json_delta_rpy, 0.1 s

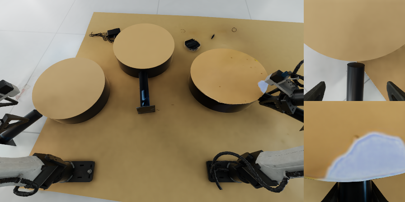R 263 -466 70, 34 40 -85, 74 -67 -3, 40. L 201 478 115, 30 -32 -90, -72 -70 1, 93. Camera 31 -14 572, 41 1 -91, 0 -100 -1

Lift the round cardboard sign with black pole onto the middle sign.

{"right": {"position": {"x": 2.2, "y": 1.2, "z": 9.4}, "rotation": {"roll": -0.5, "pitch": 0.5, "yaw": 0.0}, "grip": 0.00}, "left": {"grip": 1.00}}
